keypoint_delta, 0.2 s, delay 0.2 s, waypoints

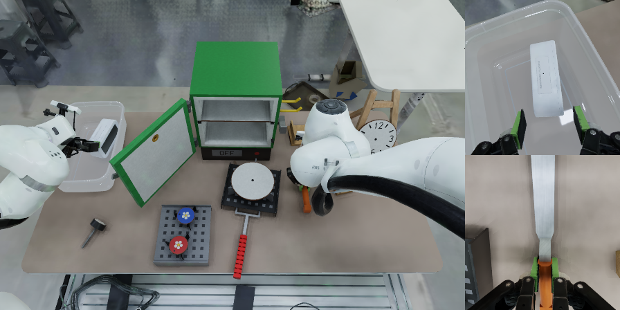R 221 847 443, 1 100 -8, 100 -1 -1, 19. L -473 765 561, 12 79 61, 97 2 -23, 65. Camera 867, -1 83 56, 100 1 0

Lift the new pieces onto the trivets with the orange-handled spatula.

R501503500515500500485500500 L499500500506499498498500501
